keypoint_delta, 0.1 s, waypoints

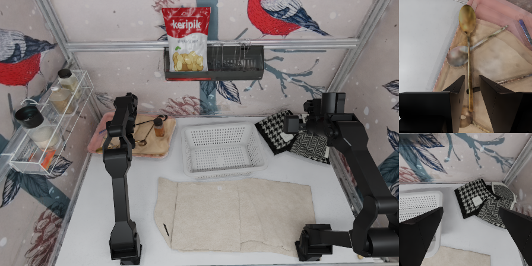R 371 604 561, 0 65 76, 100 0 0, 86. L -353 839 671, -36 93 0, -26 -10 96, 21. Camera 899, 0 76 65, 100 0 0

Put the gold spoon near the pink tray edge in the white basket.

R500500500500499500500499500 L498503500500501496499500504
